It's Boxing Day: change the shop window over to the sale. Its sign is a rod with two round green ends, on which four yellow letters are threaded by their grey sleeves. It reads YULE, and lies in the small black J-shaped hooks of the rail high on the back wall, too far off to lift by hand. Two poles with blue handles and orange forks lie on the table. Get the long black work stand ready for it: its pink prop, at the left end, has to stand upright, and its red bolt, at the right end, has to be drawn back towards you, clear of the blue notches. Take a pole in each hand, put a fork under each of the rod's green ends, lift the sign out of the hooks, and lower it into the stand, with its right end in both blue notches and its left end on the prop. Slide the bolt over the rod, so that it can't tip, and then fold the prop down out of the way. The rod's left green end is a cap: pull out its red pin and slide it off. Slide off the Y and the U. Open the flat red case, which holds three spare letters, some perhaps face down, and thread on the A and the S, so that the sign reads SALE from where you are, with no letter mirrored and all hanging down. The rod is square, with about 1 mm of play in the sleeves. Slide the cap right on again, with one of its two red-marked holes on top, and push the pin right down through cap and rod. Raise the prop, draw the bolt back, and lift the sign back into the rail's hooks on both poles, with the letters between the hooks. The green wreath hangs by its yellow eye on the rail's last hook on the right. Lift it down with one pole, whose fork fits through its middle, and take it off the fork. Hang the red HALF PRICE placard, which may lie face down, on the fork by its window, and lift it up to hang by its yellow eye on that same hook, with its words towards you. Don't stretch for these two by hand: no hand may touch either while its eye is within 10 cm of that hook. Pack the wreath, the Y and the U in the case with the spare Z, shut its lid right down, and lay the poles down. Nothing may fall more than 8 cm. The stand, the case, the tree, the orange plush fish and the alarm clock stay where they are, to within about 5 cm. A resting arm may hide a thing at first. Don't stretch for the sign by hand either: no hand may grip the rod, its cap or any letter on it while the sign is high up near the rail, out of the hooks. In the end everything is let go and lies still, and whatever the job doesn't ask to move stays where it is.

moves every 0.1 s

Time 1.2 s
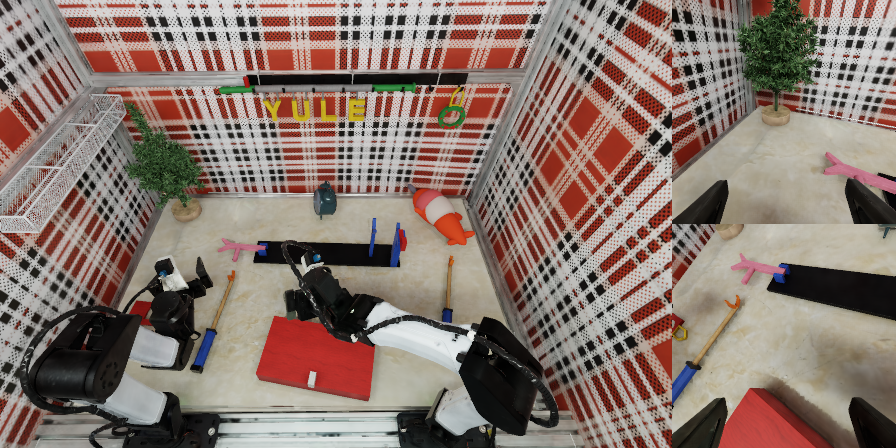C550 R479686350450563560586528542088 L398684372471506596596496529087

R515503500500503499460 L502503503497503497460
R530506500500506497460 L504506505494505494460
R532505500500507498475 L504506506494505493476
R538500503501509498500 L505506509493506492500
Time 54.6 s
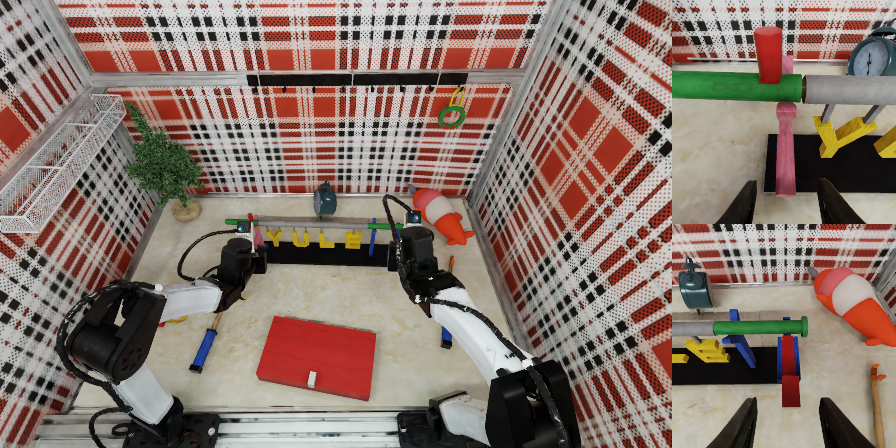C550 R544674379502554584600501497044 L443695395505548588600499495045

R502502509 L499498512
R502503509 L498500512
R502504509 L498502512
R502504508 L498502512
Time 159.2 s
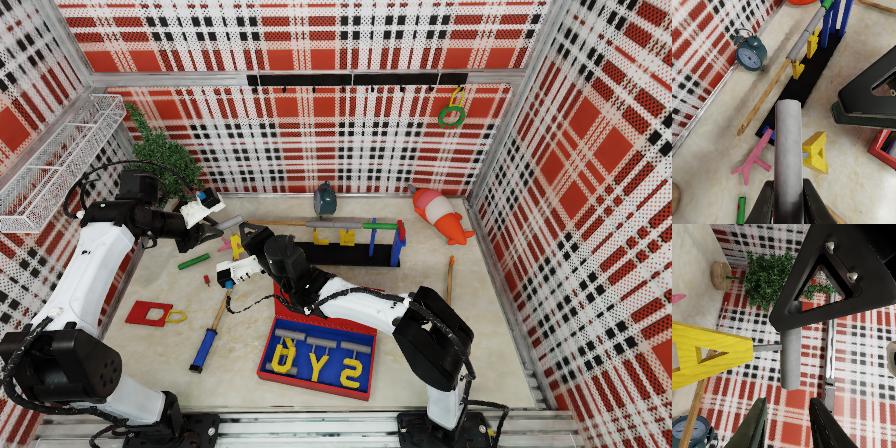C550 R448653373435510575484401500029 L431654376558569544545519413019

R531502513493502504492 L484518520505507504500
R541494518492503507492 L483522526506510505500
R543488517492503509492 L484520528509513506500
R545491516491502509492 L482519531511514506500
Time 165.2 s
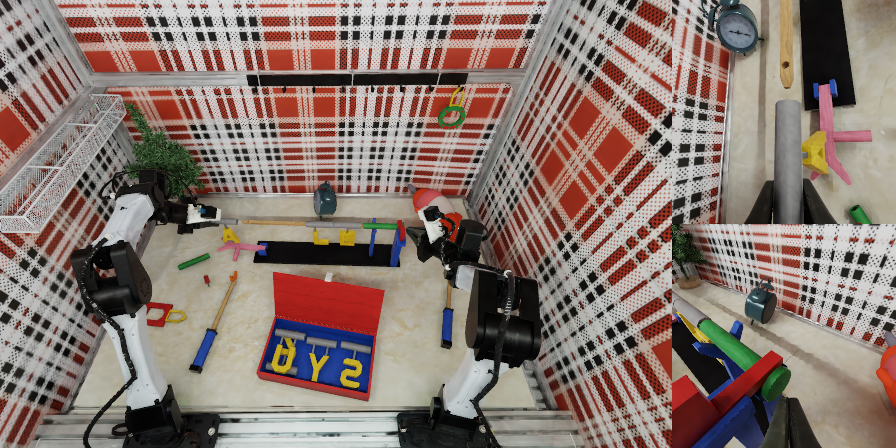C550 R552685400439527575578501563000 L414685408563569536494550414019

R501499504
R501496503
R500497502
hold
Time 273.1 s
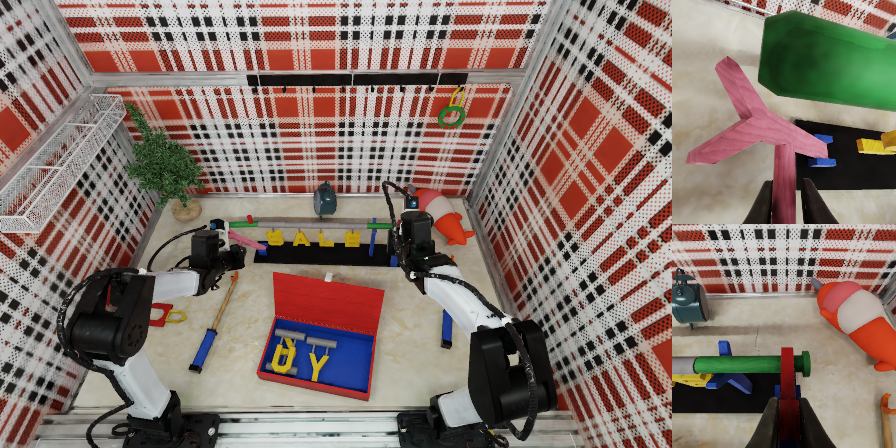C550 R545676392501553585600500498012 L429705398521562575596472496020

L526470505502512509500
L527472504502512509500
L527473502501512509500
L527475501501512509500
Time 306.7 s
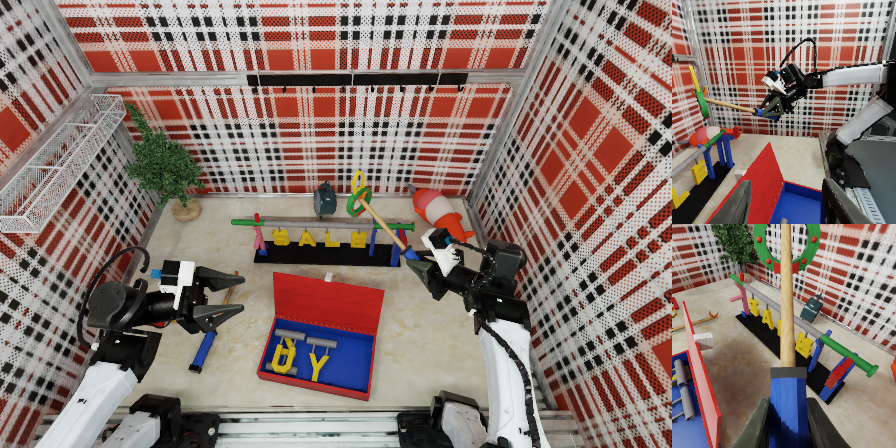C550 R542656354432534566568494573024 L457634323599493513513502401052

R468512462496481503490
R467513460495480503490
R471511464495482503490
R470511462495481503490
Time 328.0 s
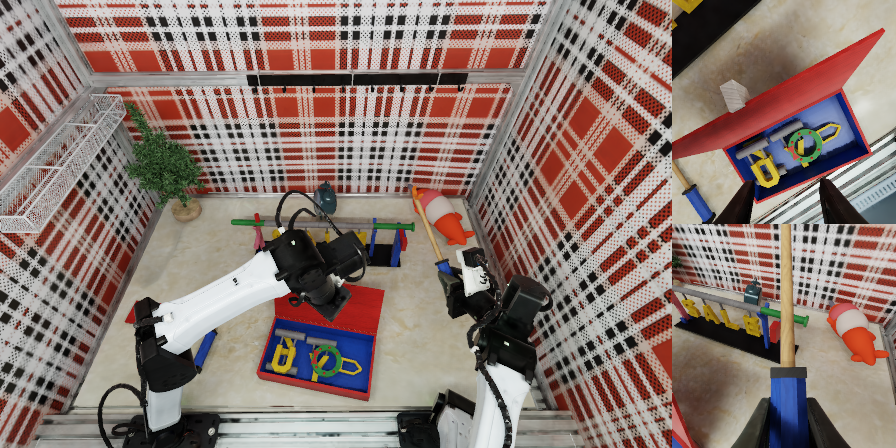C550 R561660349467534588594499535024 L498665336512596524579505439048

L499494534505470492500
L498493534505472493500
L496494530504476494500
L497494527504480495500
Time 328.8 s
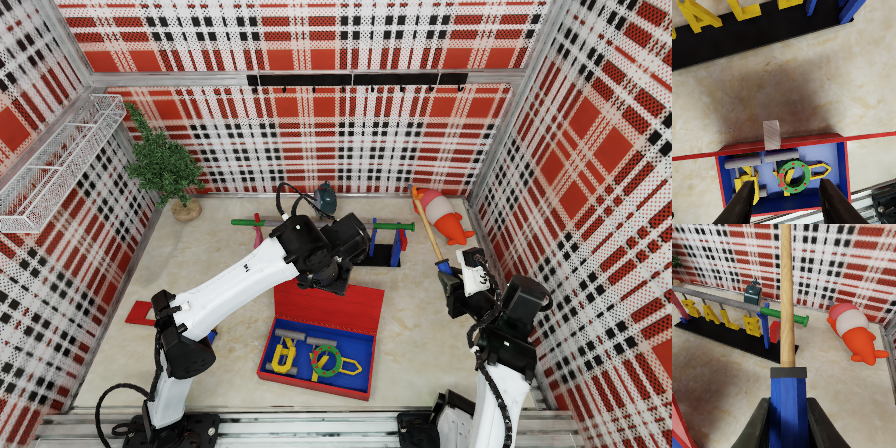C550 R561660349467534588594499535024 L498664348511594531595499469048

L494496516503491499500
L494496516503490499500
L494496515503491500500
L495495512503493500500
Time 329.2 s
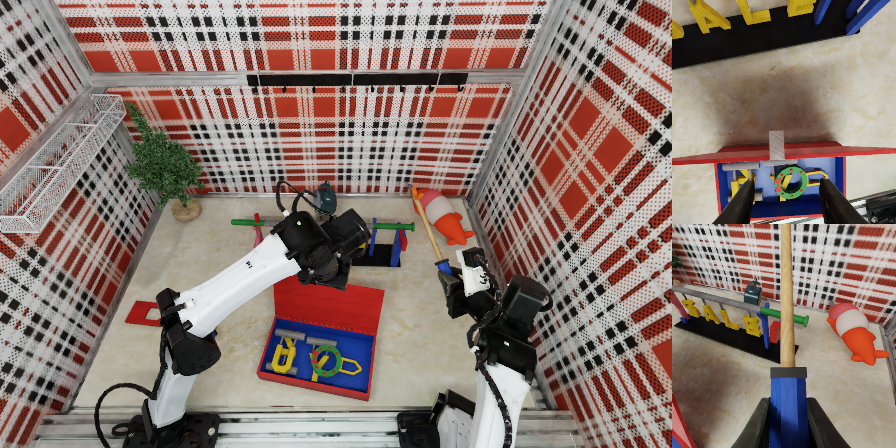C550 R561660349467534588594499535024 L498664350510594532597498475048

L494495510502495500500
L493496507502496501500
L493496507502497501500
L495496507502497500500
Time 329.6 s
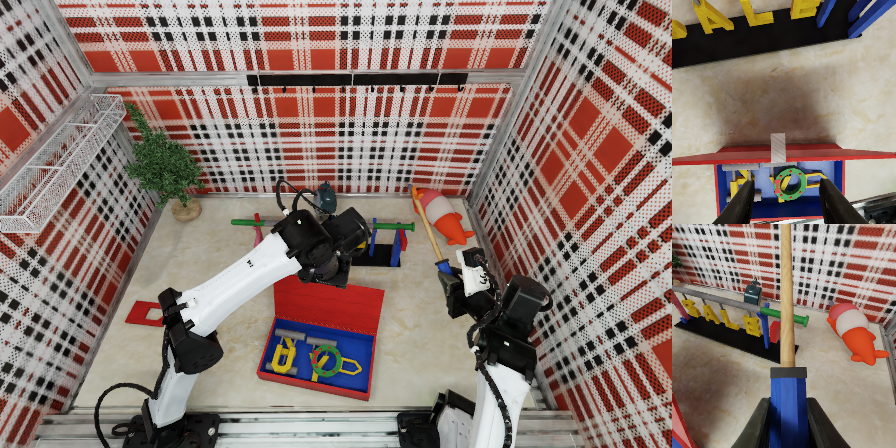C550 R561660349467534588594499535024 L498664351510594532597498477048

L495496507502497500500
L496497506502498500500
L497498504
L498499502
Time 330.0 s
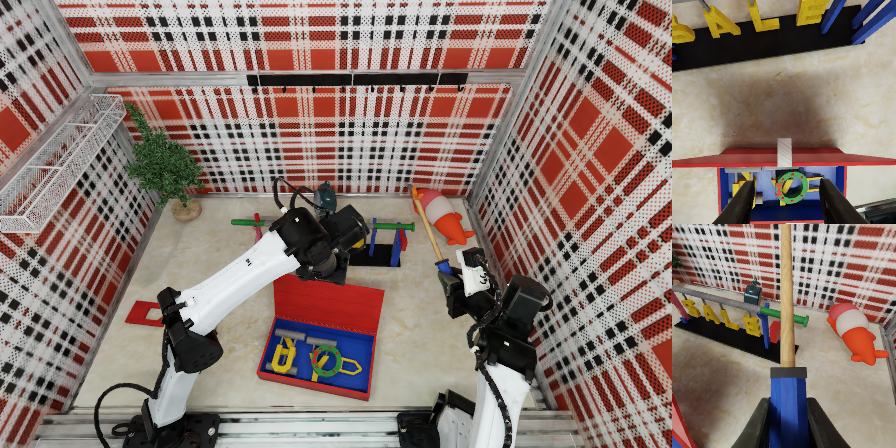C550 R561660349467534588594499535024 L497663353509594534598499479048

hold
hold
hold
L501508502
L502517504
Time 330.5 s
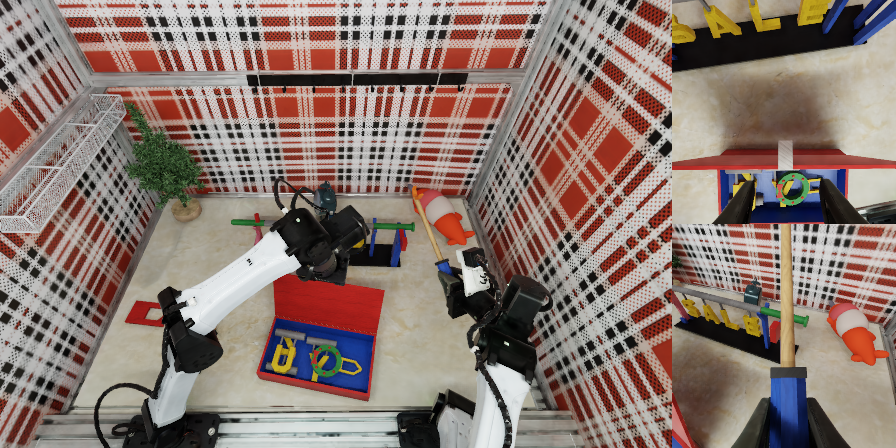C550 R561660349467534588594499535024 L497666353507594533598500479048

L501515504
L503507506501501497500
L505498507503501495500
L504501506503501496500
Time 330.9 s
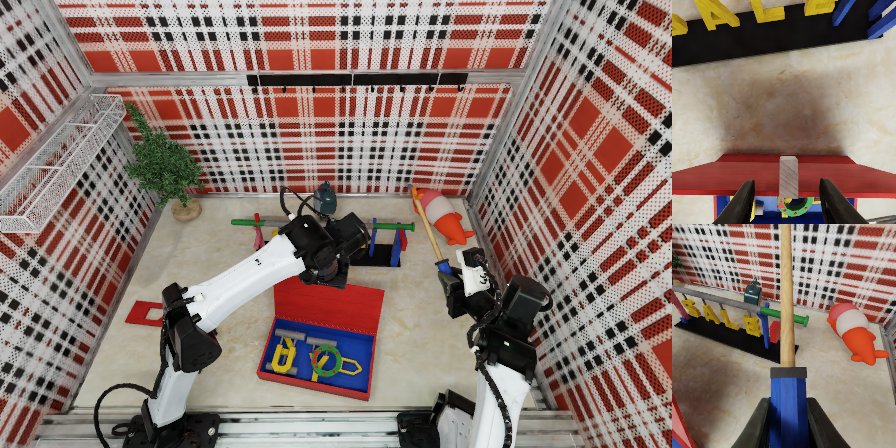C550 R561660349467534588594499535024 L497672355505594533598501481048

L502501503502501497500
L502499502501502497500
L502498501501502497500
L501500500500502498500
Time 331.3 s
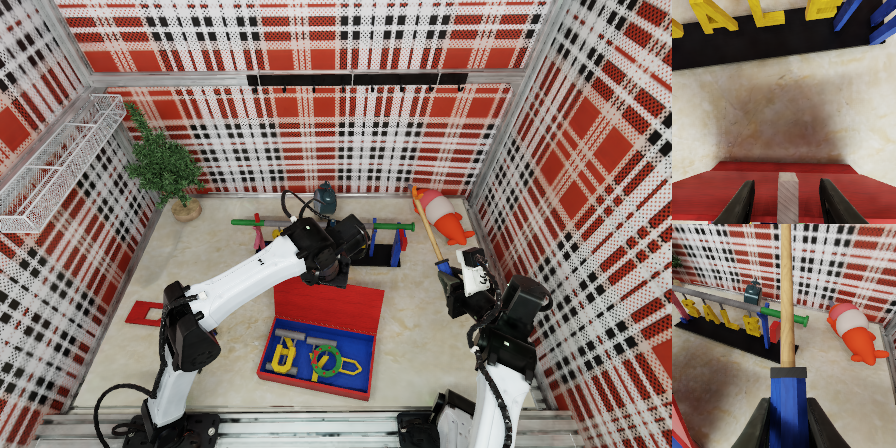C550 R561660349467534588594499535024 L497674357506594534598501482048

L501501499500502498500
L501502498500503498500
L500501497499503498500
L500498495499503498500
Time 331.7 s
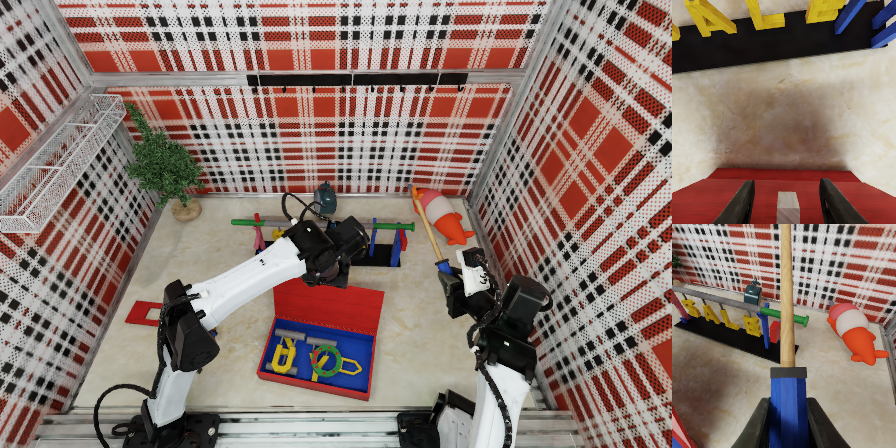C550 R561660349467534588594499535024 L497677358506593535598500482048

L501494494499503498500
L500494493499503498500
L500494493499503498500
L500493493499503498500
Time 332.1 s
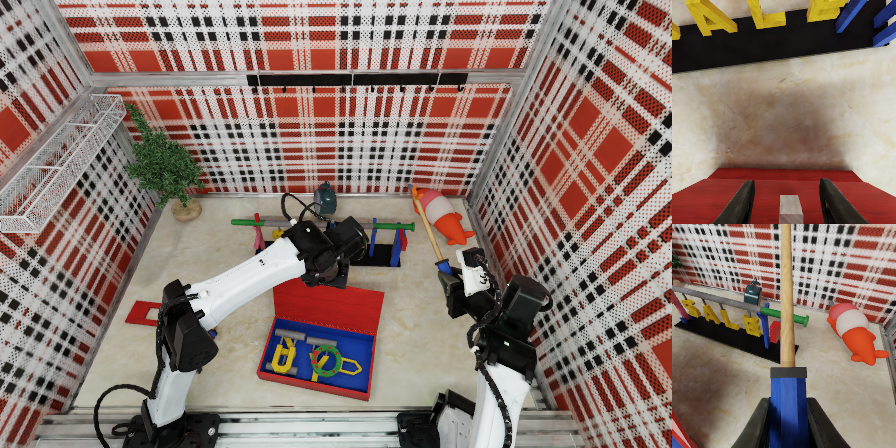C550 R561660349467534588594499535024 L497677358506593535598500481048

L501494494498502498500
L502495496
L501497497
L502497498
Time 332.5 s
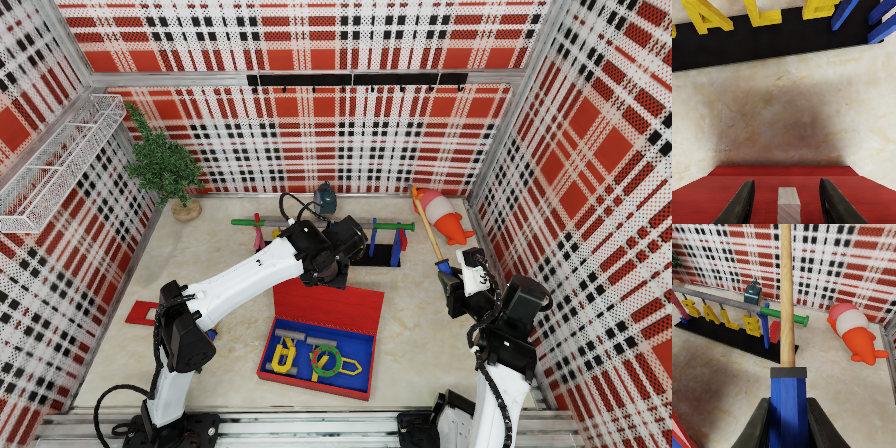C550 R561660349467534588594499535024 L497676357508594534598499480048

L502497499
L502497500
L501498501
hold
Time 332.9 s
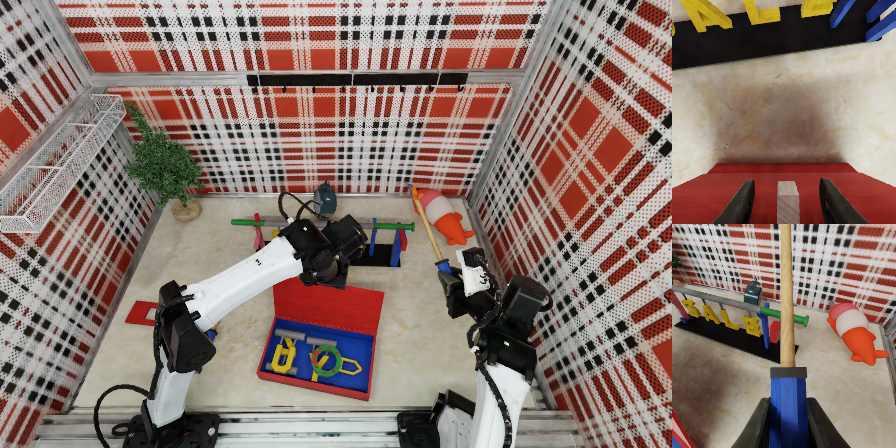C550 R561660349467534588594499535024 L497675357509594533598498480048

hold
hold
L500500501501500500462
L500500501501500500462
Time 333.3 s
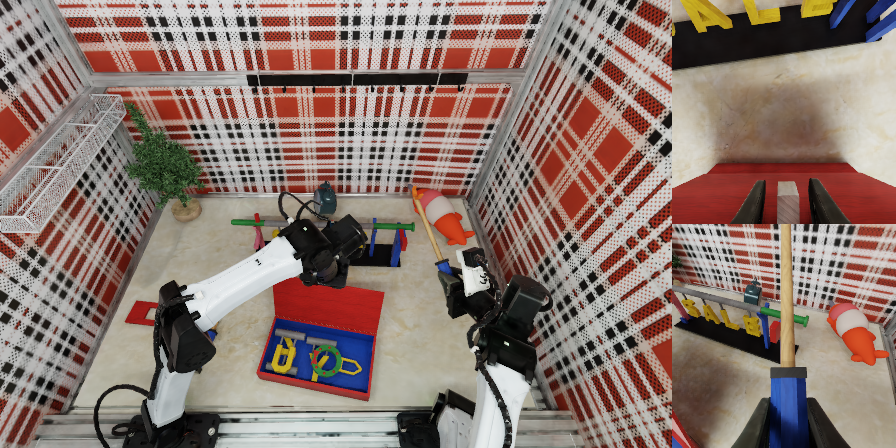C550 R561660349467534588594499535024 L497675357509594533598498480032

L500500501501500500479
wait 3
L500501501501500500507
hold
L499496486
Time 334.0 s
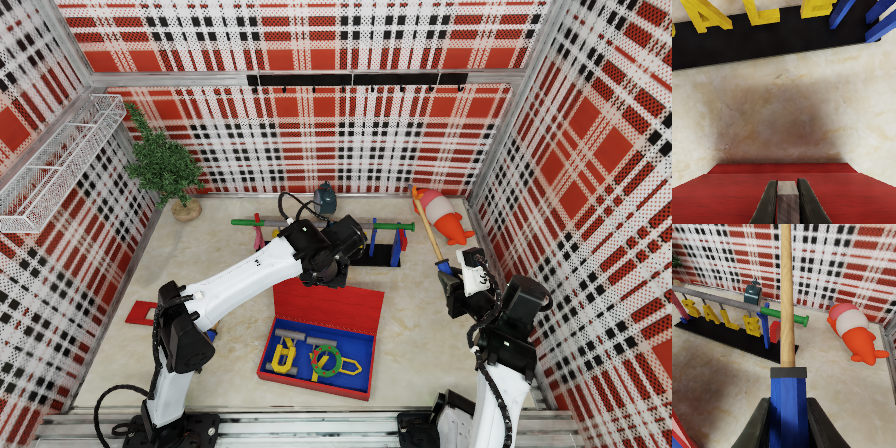C550 R561660349467534588594499535024 L497675357509594534598498479014

L498491473502501500500
L496491473
L495490464
L493492458500500499500
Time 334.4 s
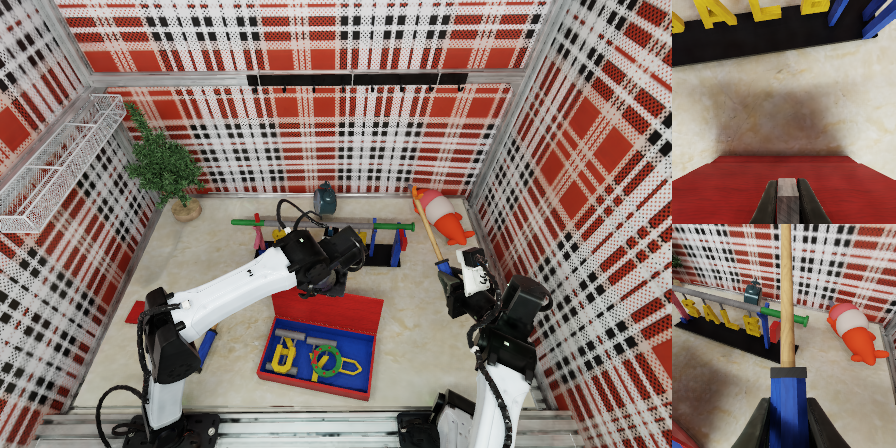C550 R561660349467534588594499535024 L496673350508592538598500480014

L494494462
L494497457
L494501458499500499500
L494502464
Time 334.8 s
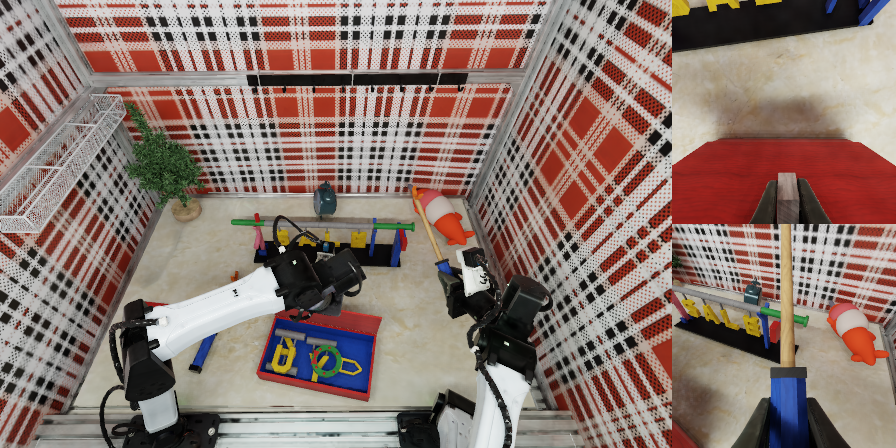C550 R561660349467534588594499535024 L494672339509591541598500479014

L494506459
L494510459
L495510463497500499500
L494516461497500500500
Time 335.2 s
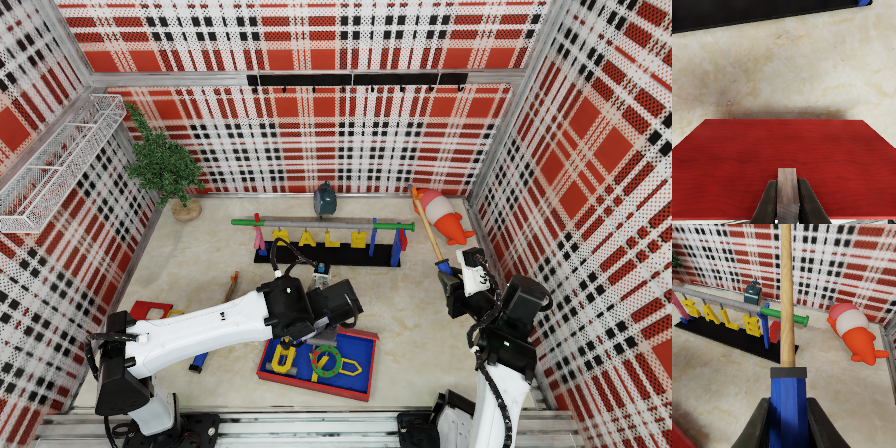C550 R561660349467534588594499535024 L492674329510590543598499479014

L495520461
L495519465497500500500
L495525464496500500500
L496529465497500500500
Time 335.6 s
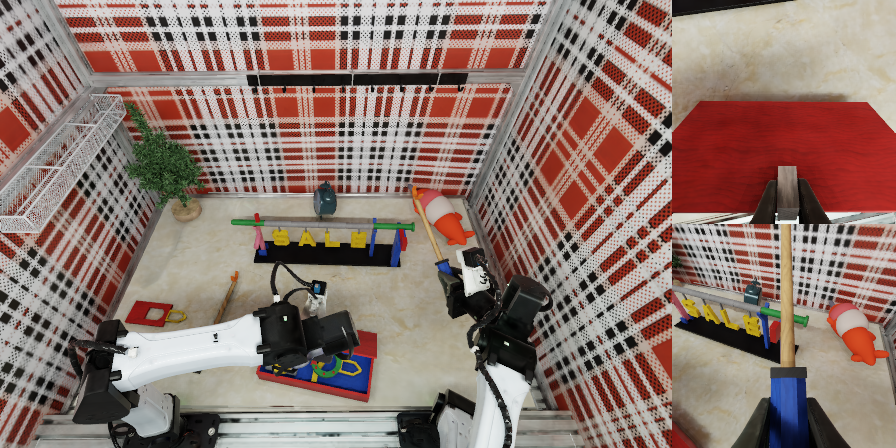C550 R561660349467534588594499535024 L490678321510588545598499479014

L496528469496500500500
L497533471496499501500
L498535474497499500500
L498533477497499501500
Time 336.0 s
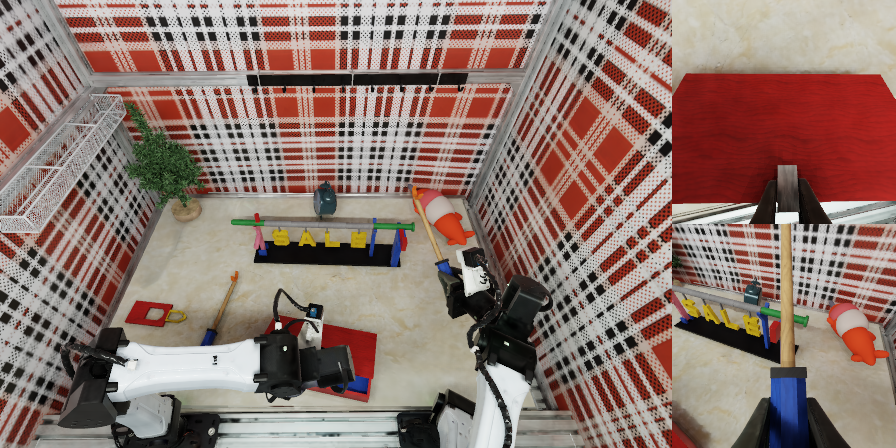C550 R561660349467534588594499535024 L488687312511589545598499478014

L499533481
L501529486498499500500
L499530486
L500529489
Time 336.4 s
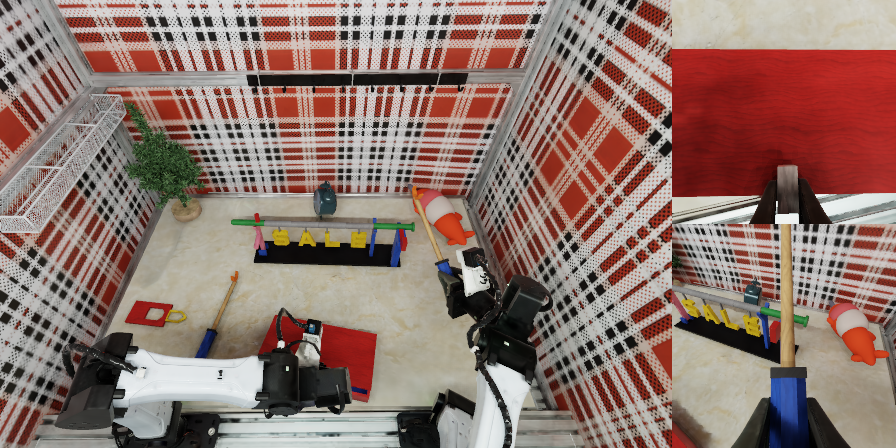C550 R561660349467534588594499535024 L487694308512588545597499478014

L501525492
L500523493498499501500
L500520494
L501520495
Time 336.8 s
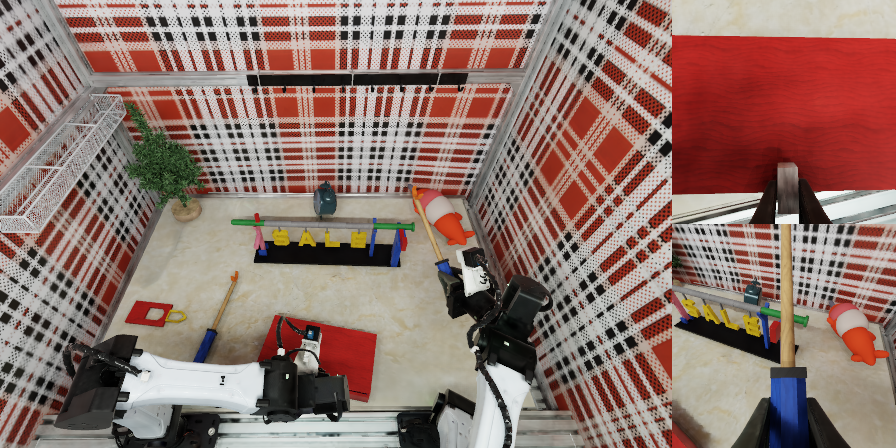C550 R561660349467534588594499535024 L487698306513588546597497478014

L501519495
L500521495499499503500
L500521495
L501520496
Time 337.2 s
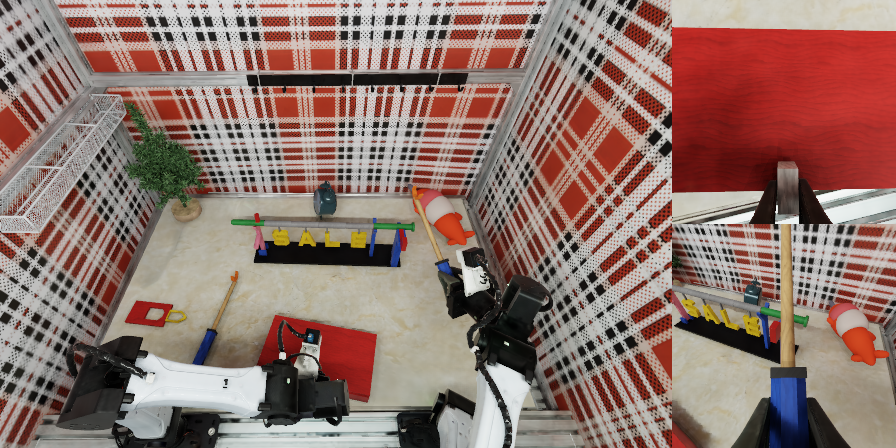C550 R561660349467534588594499535024 L487700306512588546598498478014

L501517496
L501514497
L501513497
L501512497
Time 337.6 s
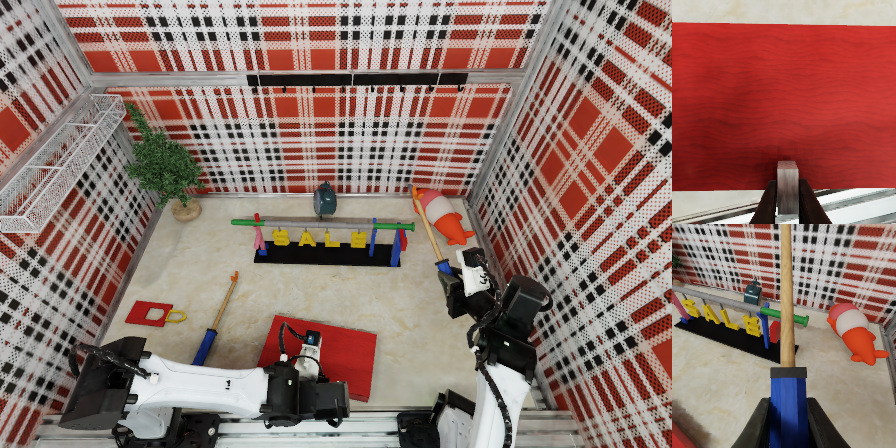C550 R561660349467534588594499535024 L487701305512588546598498478014

L501511498
L501511498
L501509498
L501506498
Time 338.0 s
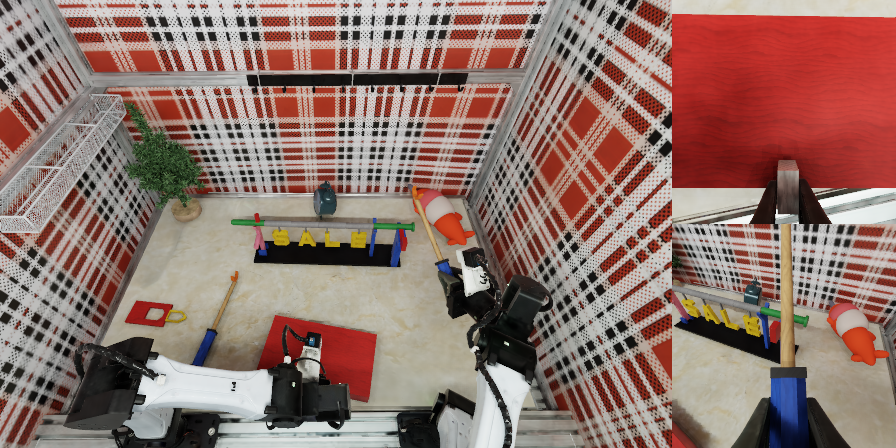C550 R561660349467534588594499535024 L487703305510588546598500479014

L501503498
L501503499
L501503499
L501503499
L501503498
L501503498
L501503498
L501503499
L501503499
L501503499
L501503499499500500519
L501503499499500500519
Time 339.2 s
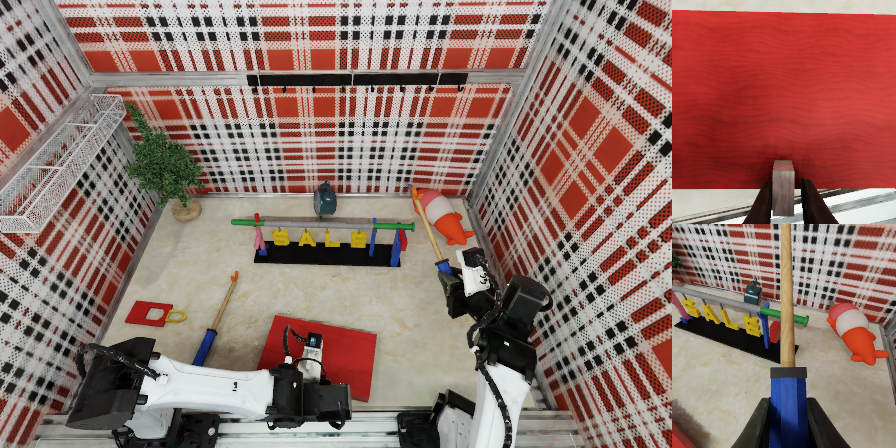C550 R561660349467534588594499535024 L488704305511589545598499479020

L499501499500500500512
L495496501
L494495502
L495495502
L493482495
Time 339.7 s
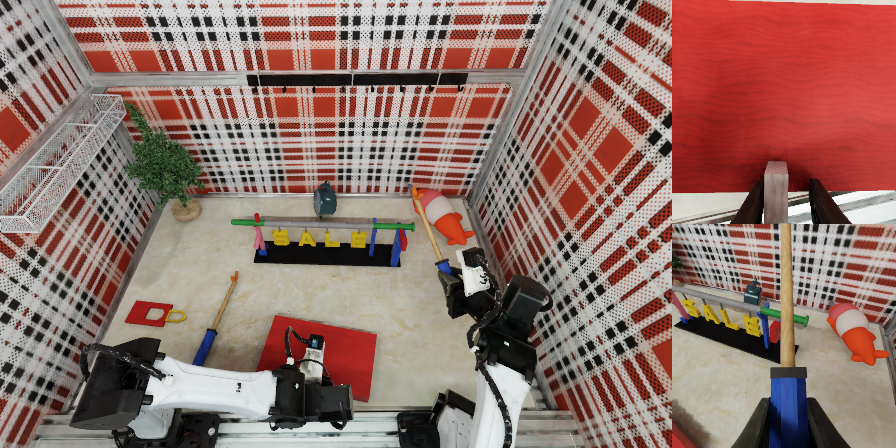C550 R561660349467534588594499535024 L489706304512589544598498479032

L493470489
L489458485501500500500
L486452486500499499500
L472467501499497501500
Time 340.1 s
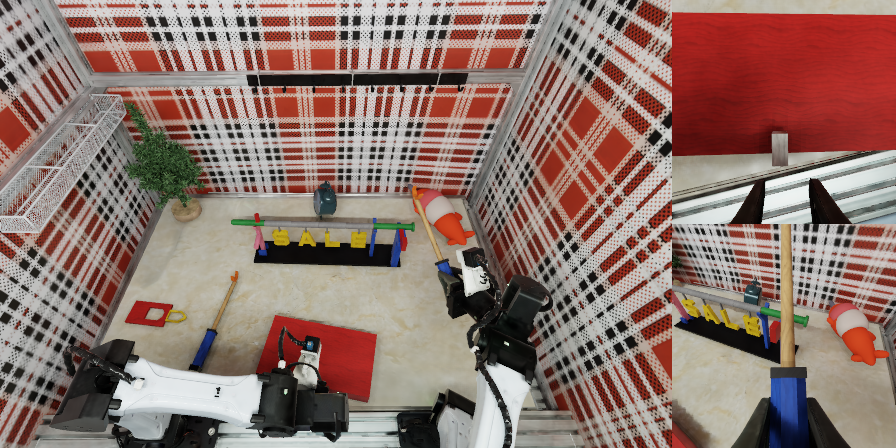C550 R561660349467534588594499535024 L486695299514589543597496476032

L462484514498496503500
L456499521497496505500
L465505518498497505500
L469505516497500505500
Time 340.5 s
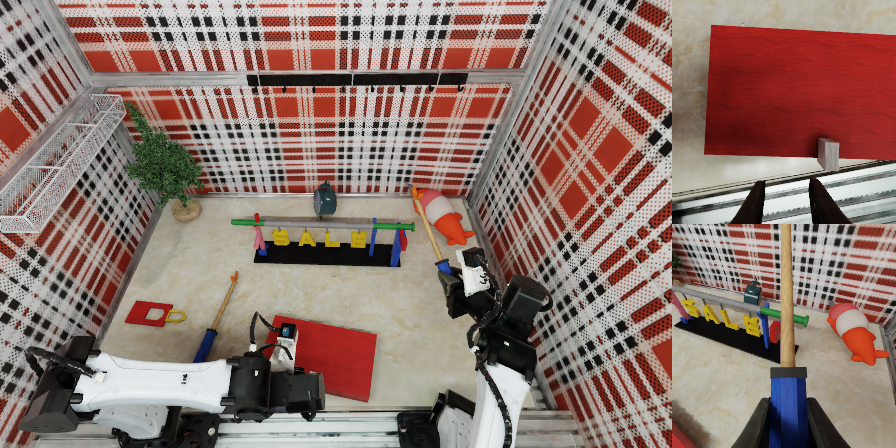C550 R561660349467534588594499535024 L474693305509590542598498482032

L470504516496501503500
L463505520496501503500
L462504521496501502500
L464504520496502502500
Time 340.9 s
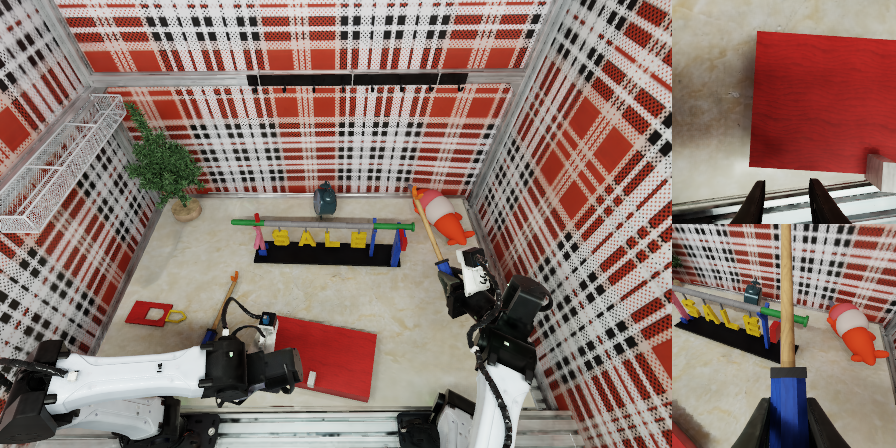C550 R561660349467534588594499535024 L462694312506592539599500485032

L465505520495503502500
L466506520495503502500
L466506520495504502500
L466506520496505502500
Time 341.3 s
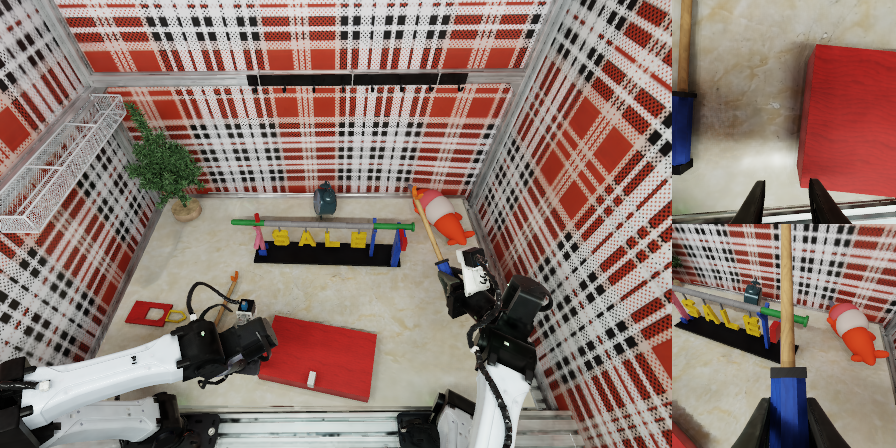C550 R561660349467534588594499535024 L450696318503593536599502488032

L466505520496505501500
L467505520496506501500
L468505520496507501500
L469505520496507501500
